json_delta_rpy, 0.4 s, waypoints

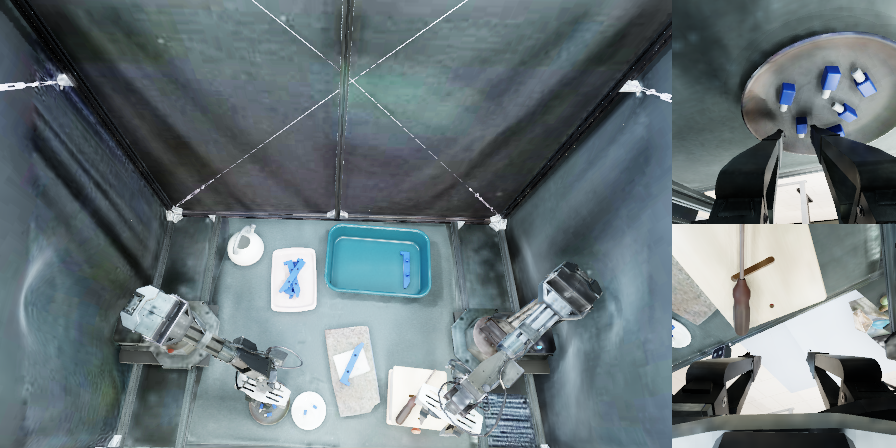R -236 -240 202, -32 17 -93, -48 -88 0, 45. L -194 212 24, -33 12 -94, -32 -95 -1, 19. Camera -219 19 1258, 45 -1 -89, 2 -100 2

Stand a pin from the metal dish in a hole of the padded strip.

{"right": {"position": {"x": -0.4, "y": 0.3, "z": -0.3}, "rotation": {"roll": -0.2, "pitch": 0.0, "yaw": -0.1}, "grip": 0.75}, "left": {"position": {"x": -2.0, "y": -3.2, "z": -6.3}, "rotation": {"roll": -0.4, "pitch": 0.2, "yaw": -0.1}, "grip": 0.30}}
